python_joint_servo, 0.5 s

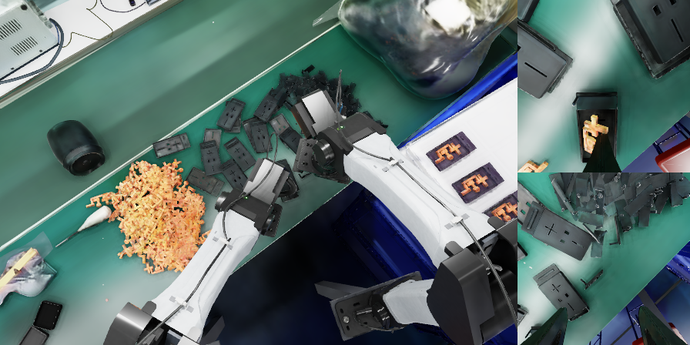R joints 10 96 67 -55 7 43, 318 -194 89, 14 -10 -99, -54 -84 1, 68. L joints -45 109 71 -43 -1 -12, 263 -30 35, 11 -9 -99, -54 -84 2, 1. Camera 152 -2 779, 27 -8 -96, -31 -95 0
right.servo_j([0.182, 1.669, 1.178, -0.958, 0.124, 0.742])
right.gripper.move(0.068)
left.servo_j([-0.789, 1.900, 1.233, -0.758, -0.018, -0.217])
left.gripper.move(0.001)

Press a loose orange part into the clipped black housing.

left.servo_j([-0.784, 1.930, 1.197, -0.755, -0.015, -0.213])
left.gripper.move(0.002)
